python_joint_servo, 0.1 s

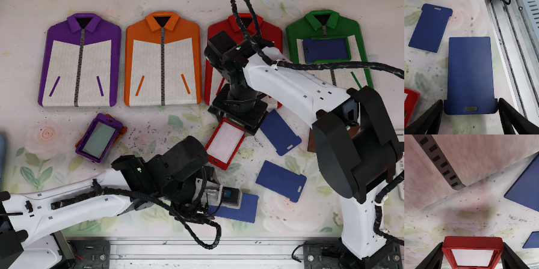R joints 35 122 92 -67 -10 66, 287 -64 43, -19 7 -98, -51 -86 4, 66. L joints -59 87 41 -14 24 36, 115 -12 55, -10 -59 -80, -98 19 -1, 66. Camera 1 -2 872, 30 1 -95, 0 -100 -1
right.servo_j([0.618, 2.128, 1.600, -1.161, -0.172, 1.150])
right.gripper.move(0.066)
left.servo_j([-1.022, 1.516, 0.707, -0.248, 0.413, 0.636])
left.gripper.move(0.066)

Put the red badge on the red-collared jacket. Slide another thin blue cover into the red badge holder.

right.servo_j([0.567, 2.054, 1.454, -0.997, -0.261, 1.523])
right.gripper.move(0.055)
left.servo_j([-0.966, 1.370, 0.593, -0.267, 0.319, 0.472])
left.gripper.move(0.056)
